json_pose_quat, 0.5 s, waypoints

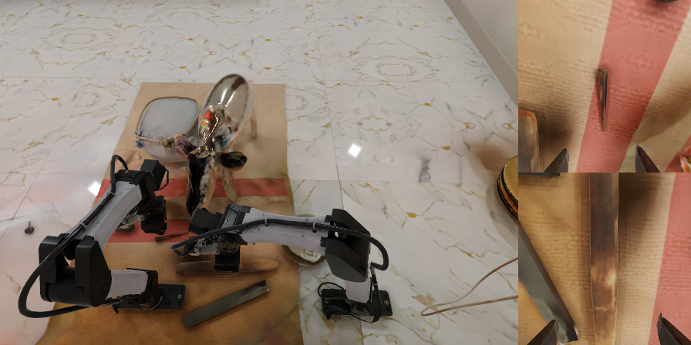R 100 80 115, -1 18 -98, 100 6 0, 77. L 196 296 109, -3 5 -100, 97 26 -1, 50. Camera -145 -31 928, 55 2 -83, 3 -100 -1
{"right": {"position": [0.100, 0.080, 0.115], "rotation": [0.066, -0.683, -0.724, -0.064], "gripper": 0.077}, "left": {"position": [0.196, 0.296, 0.109], "rotation": [0.027, -0.610, -0.792, -0.012], "gripper": 0.050}}

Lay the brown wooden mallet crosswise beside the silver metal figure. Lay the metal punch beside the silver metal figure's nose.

{"right": {"position": [0.101, 0.081, 0.117], "rotation": [0.068, -0.683, -0.724, -0.066], "gripper": 0.078}, "left": {"position": [0.197, 0.296, 0.111], "rotation": [0.023, -0.609, -0.793, -0.015], "gripper": 0.051}}
